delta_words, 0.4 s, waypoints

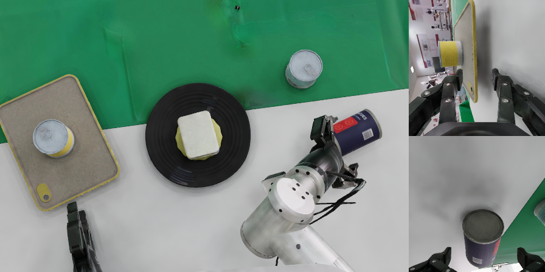R 301 1118 205, 52 72 47, -42 -26 87, 103. L -276 1157 55, -29 31 90, 10 95 -30, 45. Camera 1196, 0 98 19, 100 0 0

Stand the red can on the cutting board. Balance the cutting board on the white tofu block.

R right 17 down 42 away 19 tipnear 1 close 15 L left 14 down 2 away 44 tipaway 0 close 1
